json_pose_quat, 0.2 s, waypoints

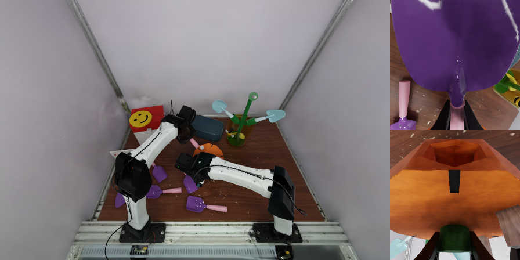R 294 3 164, 70 -28 -66, 36 93 0, 32. L 422 100 170, 38 -18 -91, 54 -75 38, 18. Camera -49 63 800, 64 1 -77, 0 -100 -1
{"right": {"position": [0.294, 0.003, 0.164], "rotation": [0.407, 0.167, 0.895, -0.078], "gripper": 0.032}, "left": {"position": [0.422, 0.100, 0.170], "rotation": [0.151, 0.924, 0.317, 0.155], "gripper": 0.018}}

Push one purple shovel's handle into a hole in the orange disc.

{"right": {"position": [0.296, 0.003, 0.167], "rotation": [0.413, 0.173, 0.891, -0.075], "gripper": 0.000}, "left": {"position": [0.413, 0.089, 0.163], "rotation": [0.161, 0.927, 0.314, 0.127], "gripper": 0.000}}
